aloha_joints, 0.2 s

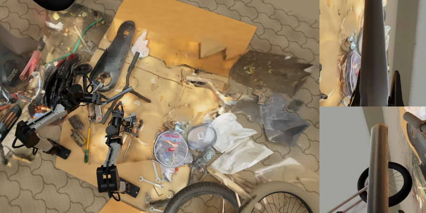R joints 32 107 55 54 14 102, 473 -34 225, 95 30 5, -2 23 -97, 48. L joints -13 106 77 7 51 -71, 458 39 236, 39 -89 -24, 7 -23 97, 25. Camera 374 -357 1244, 18 9 -98, 45 -90 0
[-0.227, 1.842, 1.336, 0.121, 0.890, -1.234, 0.26, 0.560, 1.860, 0.962, 0.947, 0.252, 1.787, 0.51]

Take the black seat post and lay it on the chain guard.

[-0.225, 1.838, 1.335, 0.129, 0.897, -1.227, 0.00, 0.556, 1.828, 0.925, 0.925, 0.266, 1.780, 0.51]
